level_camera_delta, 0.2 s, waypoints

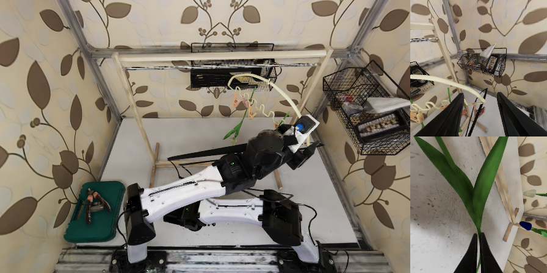R -8 801 330, 17 72 68, 48 -66 57, 4. L 273 440 361, 83 3 56, 55 9 -83, 59. Camera 892, -1 77 64, 100 1 0

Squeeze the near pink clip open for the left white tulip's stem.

R527448508524482498496 L500500500500500500501
